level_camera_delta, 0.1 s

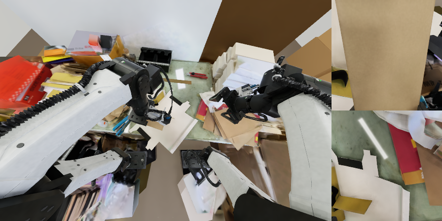R 240 381 177, -28 89 35, 67 44 -59, 93. L -89 405 126, -4 99 -10, -31 -11 -94, 49. Camera 547, 1 92 38, 100 -1 0

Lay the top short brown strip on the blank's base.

R500500500500500500501 L511527517513525493494
